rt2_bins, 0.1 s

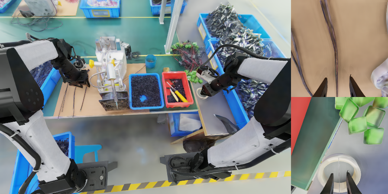R 335 -368 29, 18 9 -98, 45 -89 0, 19. L 420 264 21, 0 -13 -99, -6 -99 13, 34. Camera 59 -7 565, 45 -8 -89, -9 -100 4

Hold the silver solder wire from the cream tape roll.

0 128 128 128 128 128 128 207 127 128 127 128 129 128 163
